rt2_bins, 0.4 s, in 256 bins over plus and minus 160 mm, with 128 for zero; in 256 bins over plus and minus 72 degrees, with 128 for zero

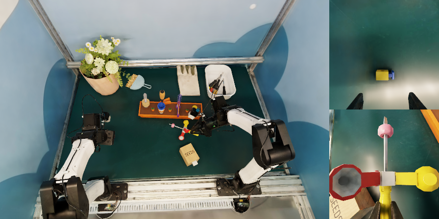R 264 -117 84, -8 76 -64, 90 -23 -38, 15. L 256 314 70, 41 -5 -91, -13 -99 0, 54. Camera -88 44 935, 49 -2 -87, -3 -100 1

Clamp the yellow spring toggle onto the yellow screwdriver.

0 128 128 128 128 128 128 255 137 127 101 128 128 128 103
